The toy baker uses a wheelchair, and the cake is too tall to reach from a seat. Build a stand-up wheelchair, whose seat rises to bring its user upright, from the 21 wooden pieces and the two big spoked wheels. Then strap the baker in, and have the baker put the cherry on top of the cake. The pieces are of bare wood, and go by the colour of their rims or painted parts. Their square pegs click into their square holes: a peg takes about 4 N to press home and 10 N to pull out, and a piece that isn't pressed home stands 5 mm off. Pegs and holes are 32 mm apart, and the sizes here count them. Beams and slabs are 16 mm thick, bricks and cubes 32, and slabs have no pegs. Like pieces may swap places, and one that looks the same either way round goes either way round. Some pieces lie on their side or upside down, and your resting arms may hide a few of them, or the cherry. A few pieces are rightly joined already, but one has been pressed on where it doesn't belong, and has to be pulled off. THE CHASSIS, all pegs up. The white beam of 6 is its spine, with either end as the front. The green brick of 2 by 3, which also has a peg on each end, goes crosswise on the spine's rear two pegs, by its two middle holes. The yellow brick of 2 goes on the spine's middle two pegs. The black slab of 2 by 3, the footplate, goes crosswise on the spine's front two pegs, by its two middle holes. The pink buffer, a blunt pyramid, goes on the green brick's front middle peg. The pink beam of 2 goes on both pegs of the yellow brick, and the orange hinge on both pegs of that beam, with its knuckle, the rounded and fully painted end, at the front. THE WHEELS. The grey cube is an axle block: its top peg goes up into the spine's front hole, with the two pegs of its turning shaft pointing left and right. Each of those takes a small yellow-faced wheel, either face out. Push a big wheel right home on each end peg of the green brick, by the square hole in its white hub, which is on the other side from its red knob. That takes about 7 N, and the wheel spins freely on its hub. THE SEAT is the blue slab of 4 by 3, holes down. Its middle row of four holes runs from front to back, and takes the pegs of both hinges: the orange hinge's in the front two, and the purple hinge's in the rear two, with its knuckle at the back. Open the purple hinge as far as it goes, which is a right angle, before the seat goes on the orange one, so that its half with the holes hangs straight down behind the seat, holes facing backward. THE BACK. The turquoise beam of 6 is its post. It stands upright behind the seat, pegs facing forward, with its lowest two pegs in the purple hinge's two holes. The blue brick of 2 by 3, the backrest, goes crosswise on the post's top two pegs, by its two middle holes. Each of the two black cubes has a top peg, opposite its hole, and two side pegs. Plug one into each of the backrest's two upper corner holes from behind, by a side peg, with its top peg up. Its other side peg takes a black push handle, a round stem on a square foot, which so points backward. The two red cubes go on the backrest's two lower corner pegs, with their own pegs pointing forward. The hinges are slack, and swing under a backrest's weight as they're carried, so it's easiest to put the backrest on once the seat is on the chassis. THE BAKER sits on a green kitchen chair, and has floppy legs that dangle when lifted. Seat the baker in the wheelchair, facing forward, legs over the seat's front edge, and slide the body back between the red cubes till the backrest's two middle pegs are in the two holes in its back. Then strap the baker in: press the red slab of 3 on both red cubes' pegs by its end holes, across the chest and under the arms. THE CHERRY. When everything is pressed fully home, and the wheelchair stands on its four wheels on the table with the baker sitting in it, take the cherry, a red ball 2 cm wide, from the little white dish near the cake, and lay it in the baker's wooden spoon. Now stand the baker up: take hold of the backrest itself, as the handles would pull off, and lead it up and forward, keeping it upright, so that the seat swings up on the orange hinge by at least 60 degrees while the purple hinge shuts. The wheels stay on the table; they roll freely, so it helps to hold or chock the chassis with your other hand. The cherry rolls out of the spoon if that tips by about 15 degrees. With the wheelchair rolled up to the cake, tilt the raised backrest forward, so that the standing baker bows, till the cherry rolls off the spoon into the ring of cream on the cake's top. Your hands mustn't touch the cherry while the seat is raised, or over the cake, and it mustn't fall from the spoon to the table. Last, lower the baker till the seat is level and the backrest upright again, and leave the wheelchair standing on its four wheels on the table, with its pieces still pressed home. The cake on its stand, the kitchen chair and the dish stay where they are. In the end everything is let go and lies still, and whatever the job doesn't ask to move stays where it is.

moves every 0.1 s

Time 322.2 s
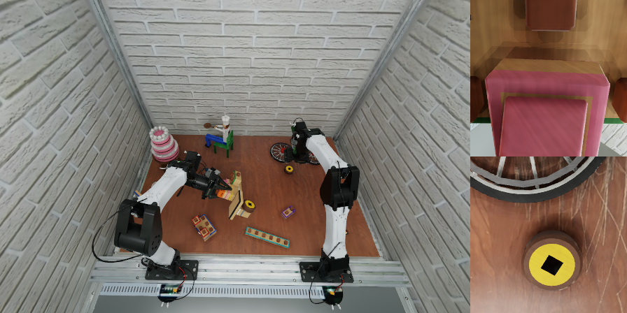C551 R581696399500598518600501496072 L501671343591539485542418539031

R500502497 L498499498468493500490
R501502497 L497500498468493500490
R501501497 L497501498468493501490
L497502498467493501490
L497502498467492501490
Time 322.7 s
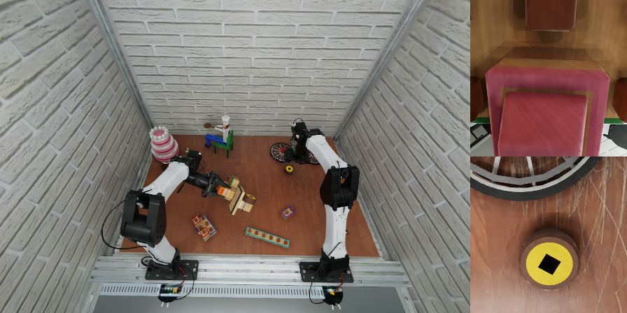C551 R582697398501598517600500496072 L500673345590540481542437566031

L497502498467492501490
L497502498466491501490
L497501498466491501490
L497501497466491501490
L497501497465491502490
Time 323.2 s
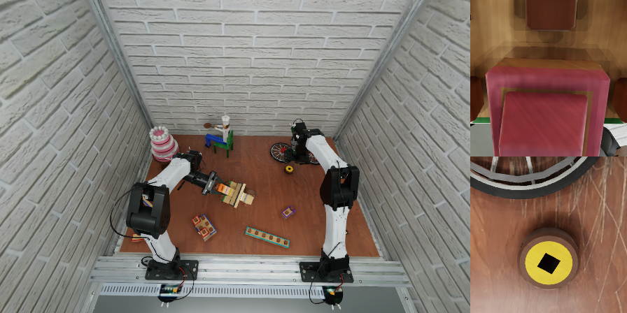C551 R582697398501599517600500496072 L499676347589540478538464585031

L496501496465491502490
L496501496464491502490
R500498500 L496501495464491502490
R500498500 L497500495463491502490
R500498500 L497499494463491502490
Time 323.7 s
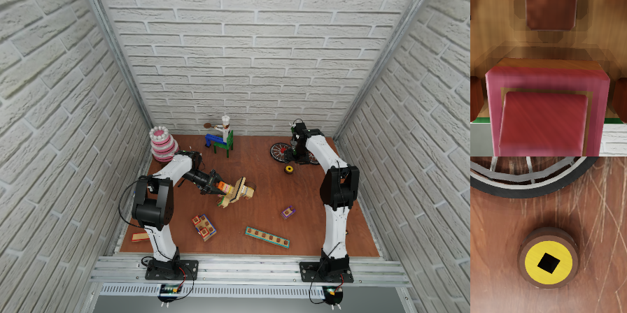C551 R582697398501599517600500496072 L498679348588539474531494595031

R500498501 L497498494466492502490
R500498501 L497497493469492501490
R500498501 L497495492475494500490
R500498501 L498494491480495499490
R500498501 L499494492483496498490
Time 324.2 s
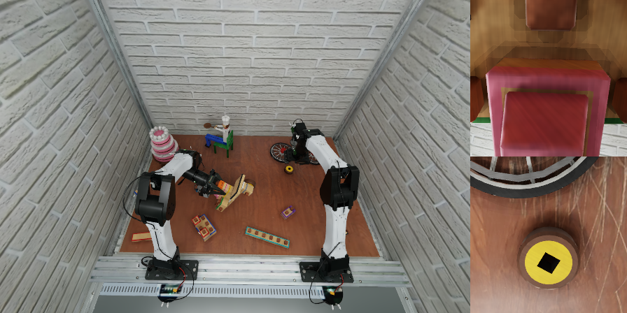C551 R582697398501599517600500496072 L498680349588538472526511596031

R500498501 L499494492485497497490
R499498501 L499494492486497497490
R499498501 L499494492486497497490
R500498501 L499494492487497497490
R500498501 L499494492487497497490
R500498501 L499494492487497497490
R499498501 L499494492487497497490
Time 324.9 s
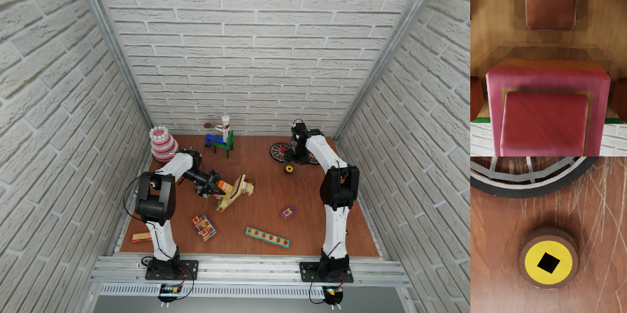C551 R582697398501599517600500496072 L498680349588538471526513596031

R500498501 L499494492487497497490
R500498501 L500494492488497497490
R500498501 L501494493490498497490
R500498501 L502494494492498497490
R500498501 L502494495493498497490
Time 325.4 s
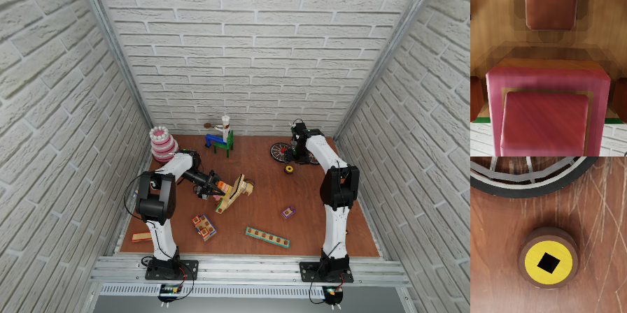C551 R582697398501599517600500496072 L497680348588537470524519595031

R500498501 L502494495494498497490
R499498501 L502494495494498497490
R499498501 L502495495494498497490
R500498501 L501495495494498497490
R500498501 L501495495494499497490
R500498501 L501495495494499497490
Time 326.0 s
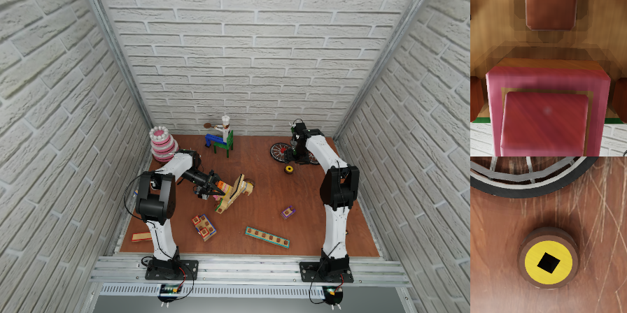C551 R582697398501599517600500496072 L497680348588536470524520595031

R500498501 L502495495495499497490
R500498501 L502494496495499497490
R500498501 L502494496496499497490
R499498501 L502494496496499497490
R500513503 L502494496496499497490
R501524506 L502494496496499497490
R501533507501500500500 L502494496496499497490
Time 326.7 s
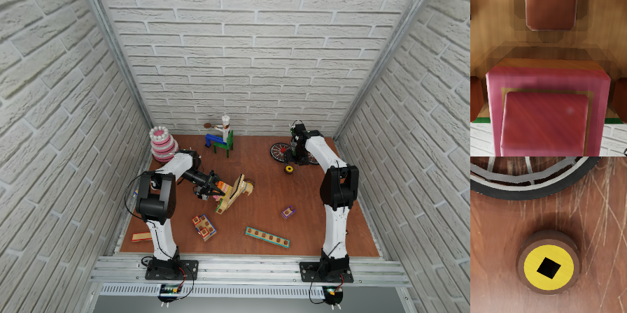C551 R582700398501599517600500496072 L497680348588536470524521595031

R501530508 L502495497496499497490
R500529509 L501496497497499498490
R500528509 L501498498
R501531507
R501530504
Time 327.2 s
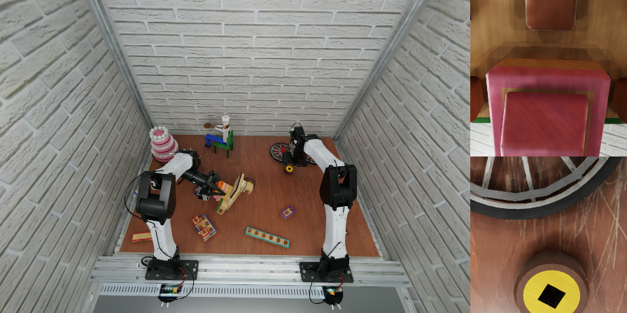C551 R581705401500598520600501496072 L497679347589533470524523594031

R502529502
R502526502 L500500498
R502526501 L500501498
R502527501
R502529500 L500501498
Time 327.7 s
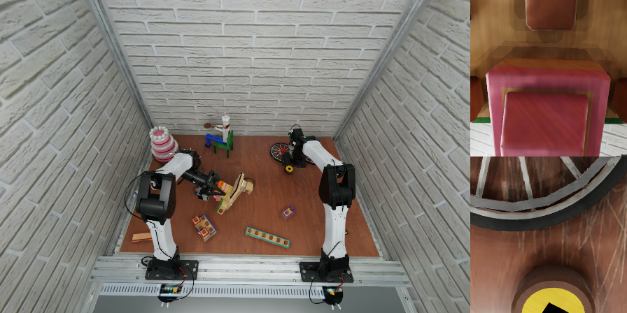C551 R581708402500598521600501496072 L497678347589533470524523594031

R502529501497500499500 L500501498
R502525500 L500501498
R502522499 L500501498
R502520498
R502519498
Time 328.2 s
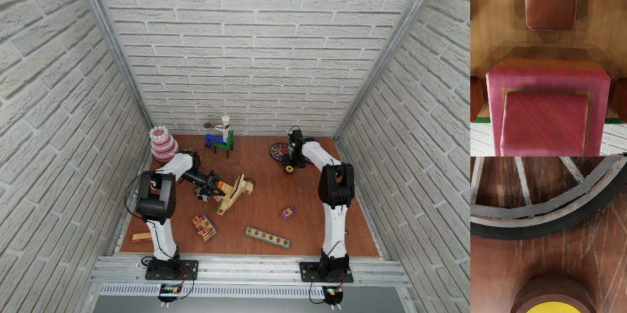C551 R581710402501598521600500496072 L497679347589533470523524594031

R502519498497500499500
R502518498497500499500
R502518498497500499500
R502518498497500499500
R502518497497499500500
R502519497497499500500
R501517497497500500500
R501514499
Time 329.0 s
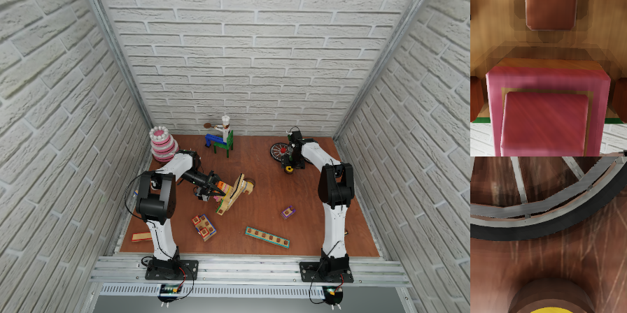C551 R582712402501598520600500496072 L497679347589533470523524594031

R501512499
R501512499
R501512499
R501512499
R501512499
R501512499
R501510499
R501506499
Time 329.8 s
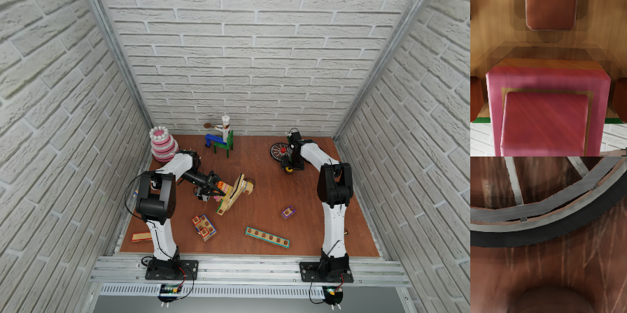C551 R582715402501598519600500495072 L497679347589533470523524594031

hold
hold
hold
hold
R500500499499499500460
R500500499499499500460
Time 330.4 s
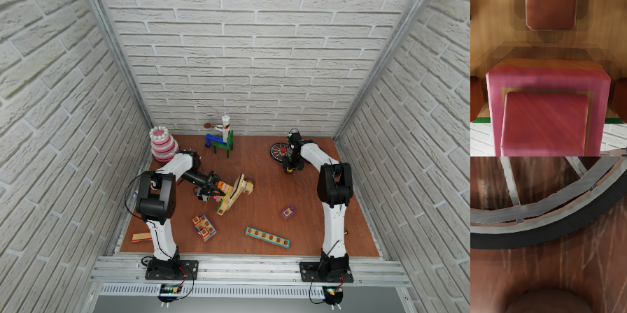C551 R582715402501598519600500495052 L497679347589533470523524594031

R500500499499499500460
R499500499499499500460
R499499499499499500460
R499499499499499500460
R499487499
